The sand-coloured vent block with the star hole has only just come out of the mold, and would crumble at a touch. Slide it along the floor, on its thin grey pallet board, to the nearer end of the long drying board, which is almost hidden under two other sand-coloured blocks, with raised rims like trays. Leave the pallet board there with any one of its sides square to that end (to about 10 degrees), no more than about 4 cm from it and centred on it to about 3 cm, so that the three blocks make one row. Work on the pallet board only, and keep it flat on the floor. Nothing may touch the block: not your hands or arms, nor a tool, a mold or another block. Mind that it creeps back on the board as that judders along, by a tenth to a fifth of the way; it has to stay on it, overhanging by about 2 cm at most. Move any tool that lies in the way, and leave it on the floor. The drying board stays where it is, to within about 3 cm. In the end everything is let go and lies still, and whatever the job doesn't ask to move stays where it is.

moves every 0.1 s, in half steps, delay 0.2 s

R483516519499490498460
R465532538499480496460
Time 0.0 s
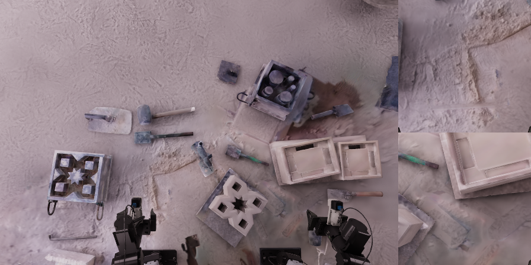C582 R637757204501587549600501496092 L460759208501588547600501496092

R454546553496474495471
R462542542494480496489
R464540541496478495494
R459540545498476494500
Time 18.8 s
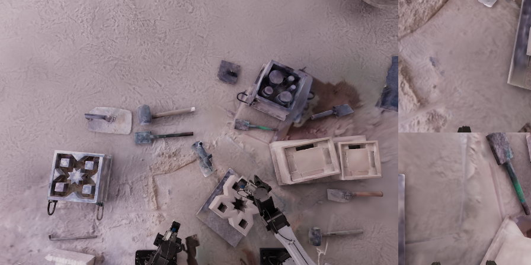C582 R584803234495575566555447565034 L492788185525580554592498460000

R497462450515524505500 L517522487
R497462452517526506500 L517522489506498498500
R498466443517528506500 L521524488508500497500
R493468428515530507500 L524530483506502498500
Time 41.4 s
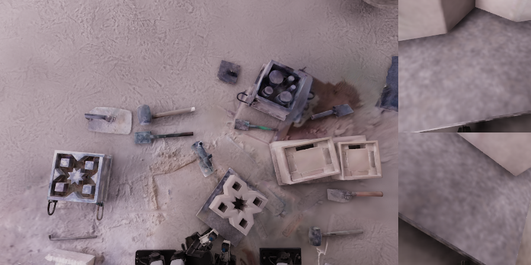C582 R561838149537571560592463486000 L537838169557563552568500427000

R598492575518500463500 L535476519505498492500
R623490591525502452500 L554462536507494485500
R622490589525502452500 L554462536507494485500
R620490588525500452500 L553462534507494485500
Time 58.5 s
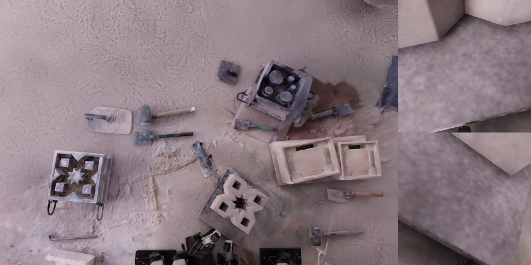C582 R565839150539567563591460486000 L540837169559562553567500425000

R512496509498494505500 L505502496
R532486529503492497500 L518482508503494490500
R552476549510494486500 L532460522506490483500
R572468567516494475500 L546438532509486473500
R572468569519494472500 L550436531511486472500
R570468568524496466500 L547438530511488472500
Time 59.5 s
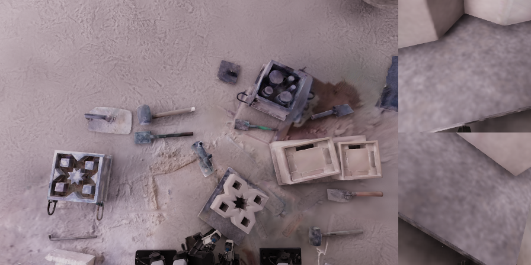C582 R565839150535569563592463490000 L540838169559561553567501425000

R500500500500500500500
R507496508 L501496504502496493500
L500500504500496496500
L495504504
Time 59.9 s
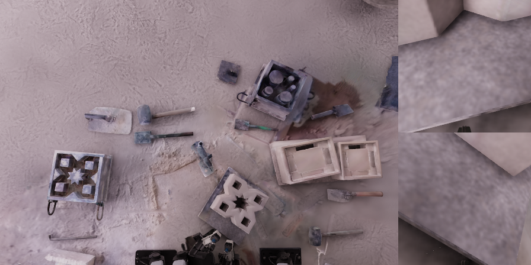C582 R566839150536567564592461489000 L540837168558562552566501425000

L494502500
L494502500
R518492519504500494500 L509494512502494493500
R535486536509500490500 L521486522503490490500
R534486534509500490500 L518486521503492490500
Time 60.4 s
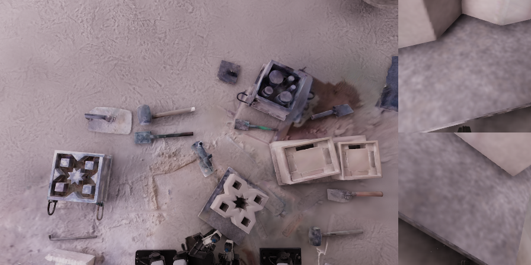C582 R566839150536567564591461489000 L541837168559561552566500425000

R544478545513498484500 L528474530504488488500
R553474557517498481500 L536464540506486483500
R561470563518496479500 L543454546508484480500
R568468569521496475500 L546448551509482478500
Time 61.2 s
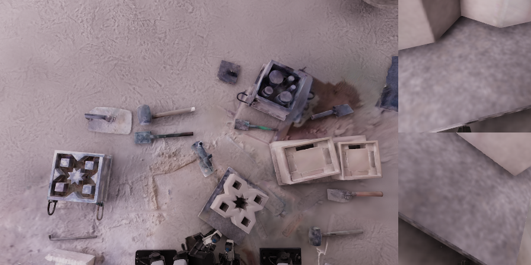C582 R566839150535569564592463490000 L541837168559561553566500425000

R502500499 L503496503502498493500
L504496499502498493500
L495504498
L495504498
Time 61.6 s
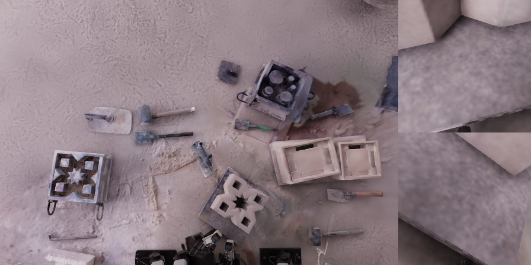C582 R566839151536568564592462490000 L541837168560560553566500425000

L495504498
R506498504 L497506499498500501500
R508494510501500502500 L500506500497500503500
R529482526509498490500 L510494503499498496500
R547468540518496479500 L522482507499498492500
R561458554523494470500 L530472512501496487500
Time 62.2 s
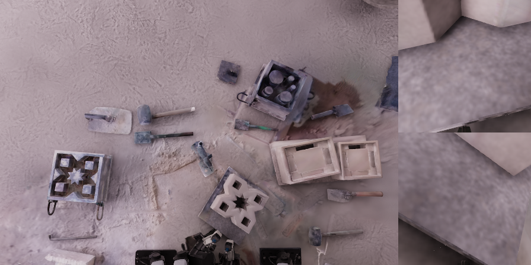C582 R566839151536568564592462489000 L541838168559560553567501425000

R576450568529492462500 L539462518502496482500
R577450570530492461500 L540462517502494482500
R579448571530490461500 L541460519502494482500
R500500500500500500500 L500500500500500500500
L500500500500500500500
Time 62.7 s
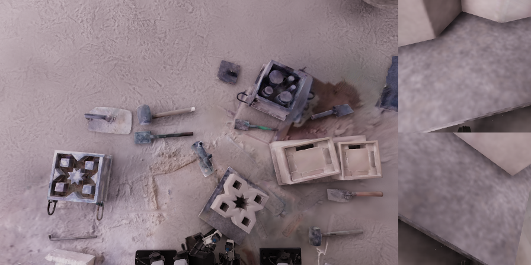C582 R567839151537568564591461489000 L541838168559561553566501425000

R497500499
hold
hold
hold
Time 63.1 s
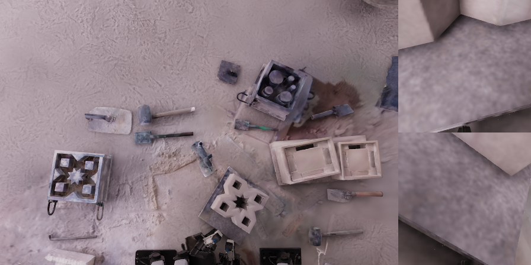C582 R567839151538567564591460489000 L542838168559561553566501425000

hold
R505498507501498504500 L503500503
R509496512499496509500 L506500504498498501500
R528492530508496497500 L524480519501494491500
R548488549516496486500 L542458534505488483500
R561488561521496475500 L552444543507486478500
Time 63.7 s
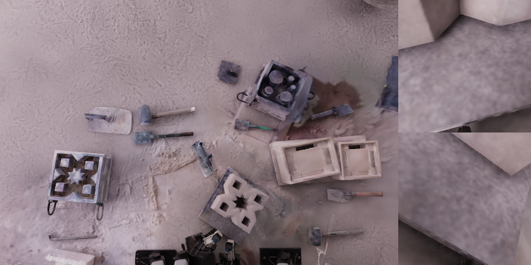C582 R567839151536568564592461489000 L542838168559561553566501425000

R559488561523496475500 L552444543506486476500
R558488560522496473500 L551446541506486476500
R587462585530492461500 L576414562510482464500
R614436614540488447500 L601382582514476452500
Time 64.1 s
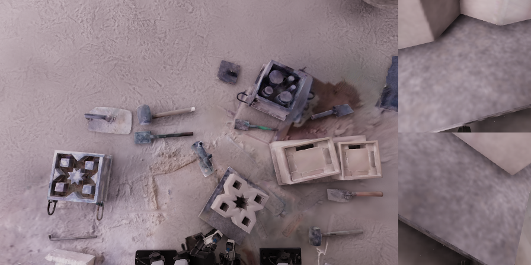C582 R567839151536568564592462489000 L542838168559561553566501425000

R611436610538488448500 L600384580514476452500
R500500500500500500500 L500500500500500500500
R500500500500500500500 L500500500500500500500
R514492514
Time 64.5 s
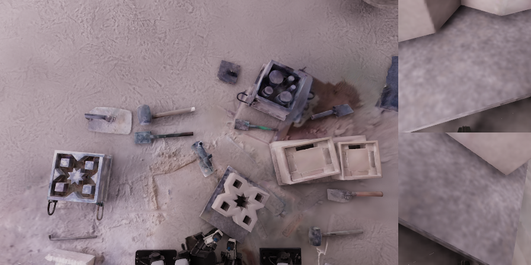C582 R569839152539566564590459488000 L542839168558563552566501425000

R516492515502500495500 L500502496
R516492513
R513492512
R514492514503494503500 L508498497501500497500
R514490516504488511500 L515496499504500494500
R518490521503488509500 L515496505
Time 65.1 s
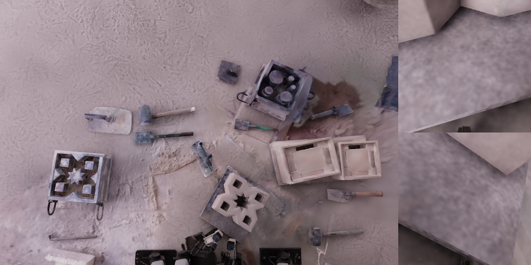C582 R569839152538566564590459488000 L542838168558563552566501425000

R520490527504490500500 L513496506
R534488545515494488500 L521474522507492491500
R548488566527494480500 L532454540512486485500
R557486579533494473500 L542438551515482477500
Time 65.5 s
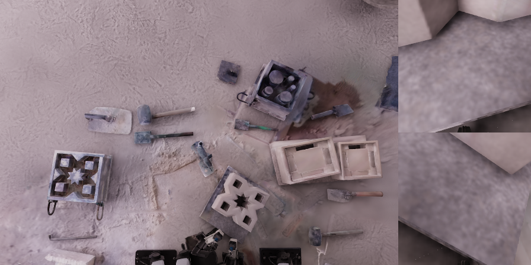C582 R569839152532570564593465492000 L543839169559562552566500425000

R556486577533494473500 L542440551516482479500
R555486575532494476500 L541440549516482479500
R573464612544488464500 L559410574520472467500
R590438646556482456500 L578378601526464456500
R587442645556482456500 L577380600525464457500
R500500500500500500500 L500500500500500500500
R500500500500500500500 L500500500500500500500
R494494517498502511500 L502486512
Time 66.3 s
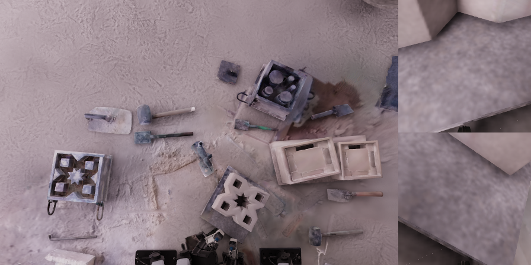C582 R571838152535567566591461491000 L544839169559562552567500425000

R487484516496500512500 L502486510
R481474518494500517500 L503486508
R480472516493500515500 L503486508
R480474516500496511500 L505486507
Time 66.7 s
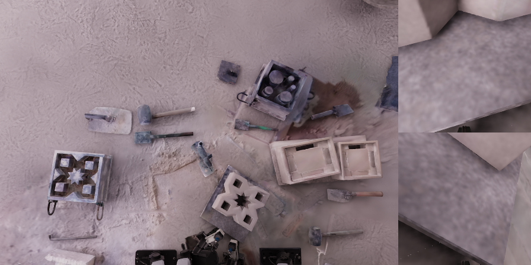C582 R573840151539564566589457489000 L544839169558562552567500426000

R480474516505492509500 L504486505
R480474516506492511500 L506488504
R480474516506492511500 L506490504
R480474516506492511500 L504492505
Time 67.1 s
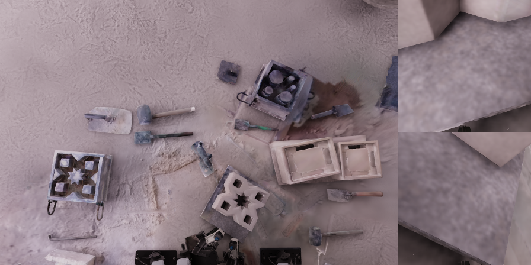C582 R573840151539567563590458489000 L544838170558562552567500426000

R482476515507492508500 L504492505
R485482512507494506500 L503492503
R490490508506496504500 L503492503
R490492508505496502500 L503492503
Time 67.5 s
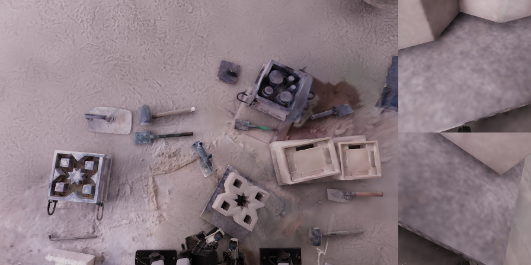C582 R571838152537568563591460490000 L544838170558562552567500425000

R490492508505496502500 L503492503
R490488512503502508500 L500488506509492490500
R485484518502506512500 L497486510519488482500
R488486519502506510500 L496490512518486485500
R491488521505502507500 L495498515511488496500
R501482538518496498500 L497482537513478495500
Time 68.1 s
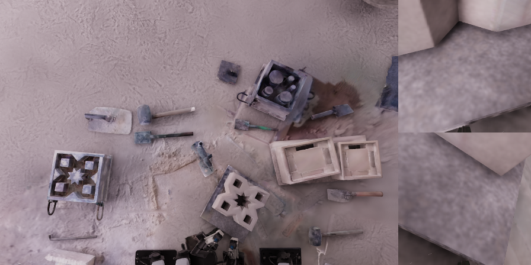C582 R571837152537571561592462488000 L544837170562557555567498426000

R511472553528492490500 L497468561518466491500
R523464575537488484500 L499452585522458485500
R533456595543484478500 L500436611527448481500
R538448610550480473500 L502422632530440478500
R500500500500500500500 L500500500500500500500
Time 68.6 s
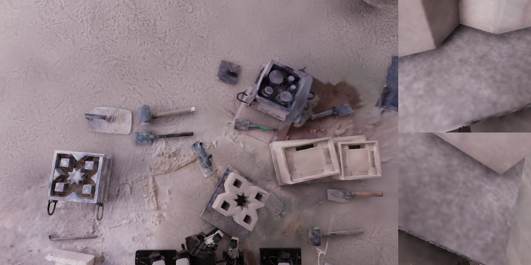C582 R571837153537572559592463487000 L544837170562555556567499426000

R500500500 L500500500500500500500
R500502496 L495508498
R500502496 L493514494
R500502496 L490522491498500507500
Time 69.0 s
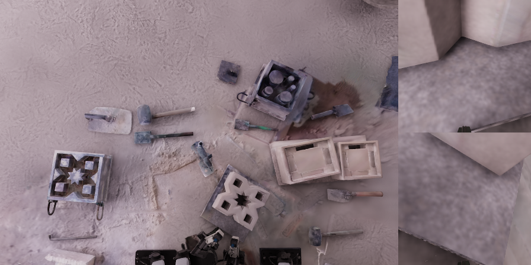C582 R571837153537572559592463487000 L546834171564552557568496427000

R500502496 L490524491498500507500
R500502496 L491526488496502508500
R500502496 L489528487497502510500
R500502496 L487530488496502512500
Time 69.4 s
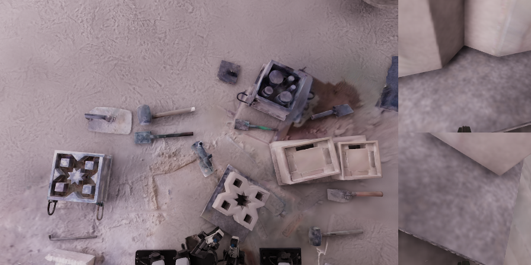C582 R571837153537572559592463487000 L546832172564549559570496428000

R500502496 L490526489497502510500
R500502496 L490520491496500508500
R500502496 L493514494
R500502496 L495506498
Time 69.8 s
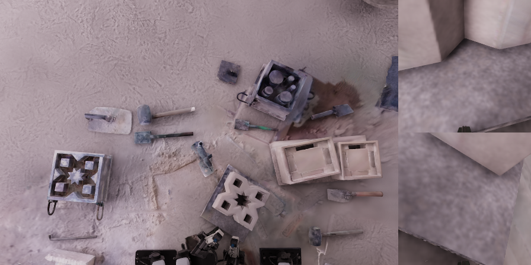C582 R571837153537572559592463487000 L545834172563552558569498428000

R500502496 L497504499
R500502496
hold
R500502496
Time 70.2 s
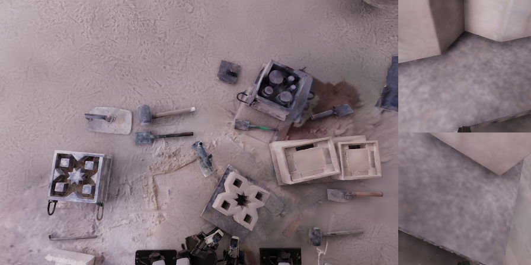C582 R571837153537571559592463487000 L545835171562553558570498428000

R500506496
R498516484490504502500
R500518483489506500500
R500518483489506500500
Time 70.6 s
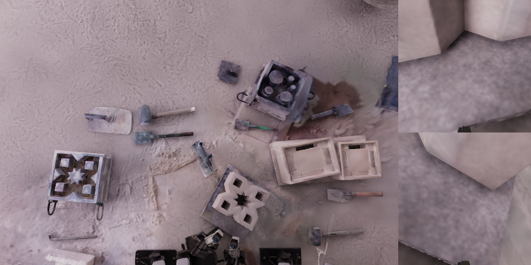C582 R572834155537567564592462487000 L545835171562553558570498428000

R493516475498504494500 L487498488503500508500
R488514468507504491500 L473496474503498514500
R489522470506504493500 L472500483504496505500
R490522478 L478504499504494492500
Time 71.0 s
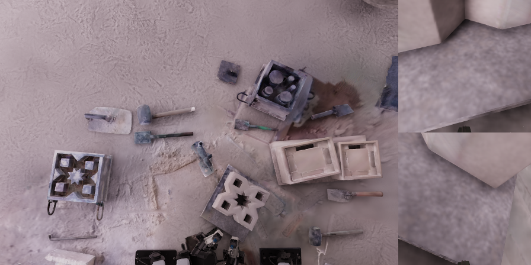C582 R571835155539566565590460486000 L543838169558557557569502428000

R493514488 L477518508503494497500
R495516493 L474532510
R499518496 L483526513
R499516496 L482528509
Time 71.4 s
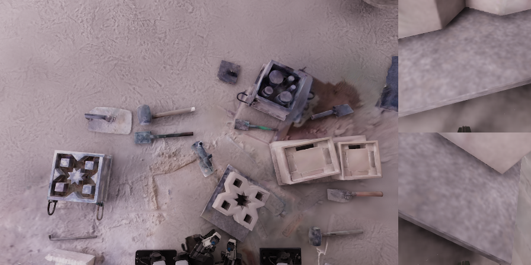C582 R570838152541562567589458484000 L541838168559555559570502428000

R505506502 L483524511497502510500
R508504505 L481522513496502512500
R508504505 L483522511496502512500
R512500509 L487518511498502511500
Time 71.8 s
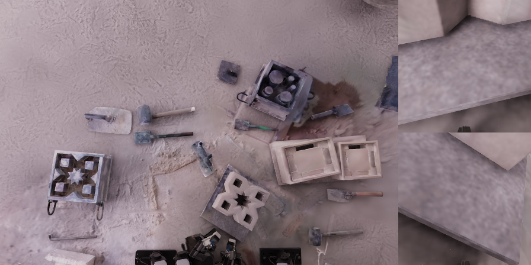C582 R569839152541563567590459484000 L542838169560552561571500429000

R515498512 L488516515498502511500
R516496513 L491514516498502511500
R515496512494502500500 L490514514497502510500
R515494512494502500500 L491512512497502510500
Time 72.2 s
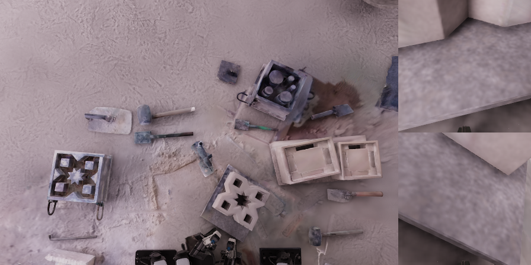C582 R570840154540562568590459485000 L543838170561552560570500429000

R512494509 L489514510497500510500
R512494509 L489514510499500509500
R512494509 L488514509499500509500
R512494509 L488514509499500509500
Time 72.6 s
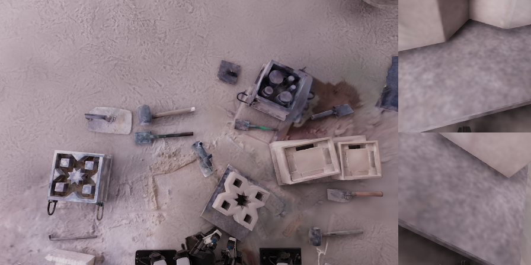C582 R570840154540562567590459486000 L543838171560553560570500429000

R512494509 L488514509499500509500
R512496509 L488514509499500509500
R512496509 L488514509499500509500
R509496507 L488514509499500509500
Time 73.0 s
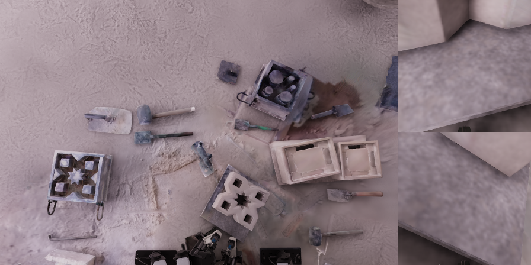C582 R570840154539565565590460485000 L543838171560553560570500429000

R509496507 L488514509499500509500
R509496507 L488514509499500509500
R509496507 L488514509499500509500
R507496508 L488514509498500507500
R507496508 L488514509498500507500
R507496508 L488516509497500510500
R509496507 L486516509497500510500
R509496507 L488514509498500507500
R509496507 L488514507498500507500
R507496508 L488516507497500510500
R512496515 L488516507497500510500
R517496524504498499500 L491514505498498507500
R529488526510498488500 L499502520503492501500
R540482528519498476500 L507488536506484498500
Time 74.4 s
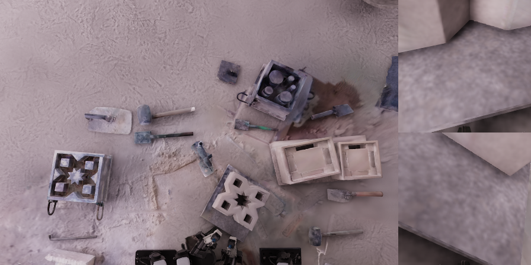C582 R570840154539566564591461486000 L543838171560553560570500429000

R557474545526496465500 L517470553509478490500
R575466560532494454500 L531450572515470482500
R588460570534492449500 L539438584517466477500
R597456577537490444500 L543432595518462474500
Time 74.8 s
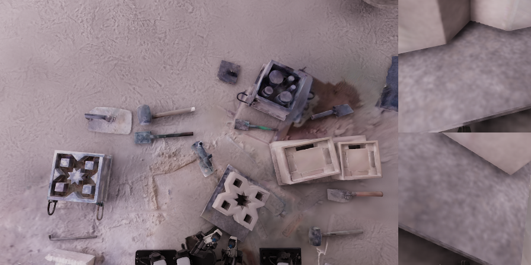C582 R570840154538567564591462485000 L543838171560553560570501429000

R500500500500500500500 L500500500500500500500
R500500500 L500500500500500500500
R500498500 L499504503
R504498500502500495500 L500504500
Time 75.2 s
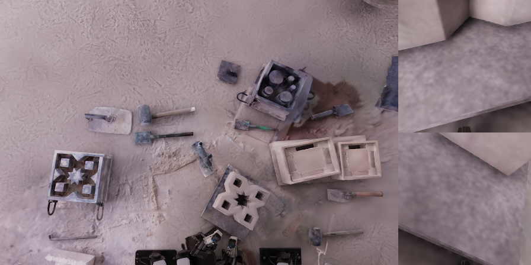C582 R571840154539566564591460485000 L543838171559554560570502429000

R514496514504498494500 L502502510
R523494528507496495500 L503500520498498501500
R535488532513494484500 L509488535500490496500
R542480534521494475500 L514476544505482490500
R559472551527494462500 L523456564511476483500
R577462565534492453500 L533438584514468476500
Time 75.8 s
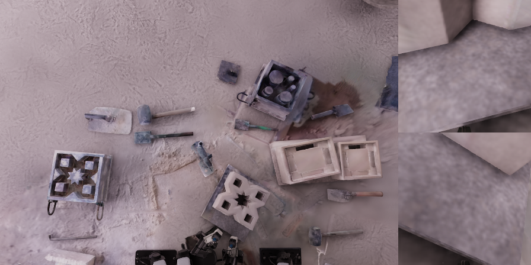C582 R571840154538567564591462486000 L543838172559554560571501429000

R588456576536490448500 L540426596517462472500
R597454584539488443500 L546416607520458467500
R500500500500500500500 L500500500500500500500
R500500500 L500500500500500500500
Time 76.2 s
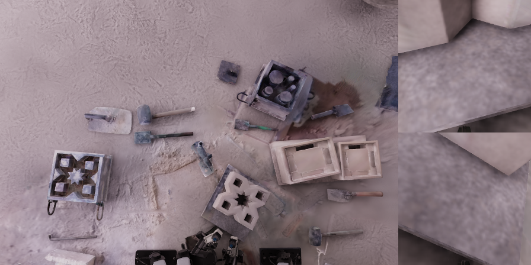C582 R571839155539566564591461485000 L543838172559554560571502429000

R494500496 L502496510502494493500
L502500506
L500502504
hold
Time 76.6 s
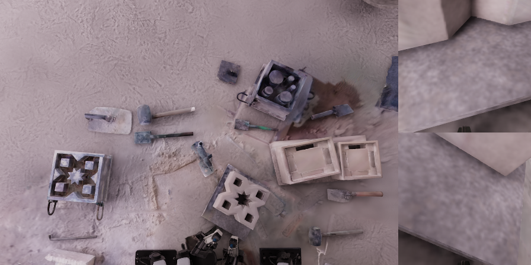C582 R572839155540565565590459485000 L543838171559554560571502429000

hold
hold
hold
hold
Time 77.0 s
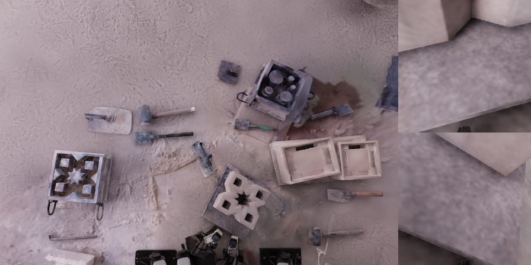C582 R572839155540565565590459485000 L543838172559554560571502429000

hold
hold
R500500500504496500500 L498500505500496500500
R501500504508494504500 L500496511
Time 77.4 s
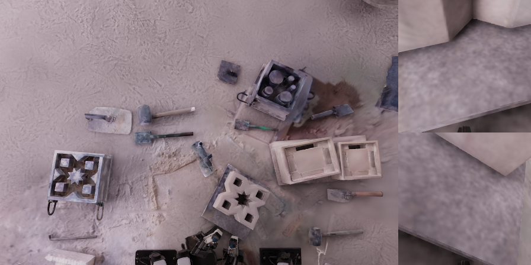C582 R572839155540565565590459485000 L543838172559553561571501430000

R517498530518492496500 L502496518500492500500
R533496556529490487500 L506498523500490500500
R536496568531490485500 L508496523499492498500
R570468581535488468500 L517464558507480489500
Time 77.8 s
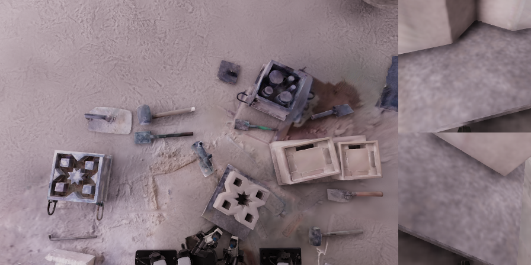C582 R572839155540565565590460485000 L544838172558553561572500431000

R605440595540484451500 L526432595515468482500
R603442594538484454500 L528432592515468482500
R598446594539484456500 L525436591517466481500
R500500500500500500500 L500500500500500500500
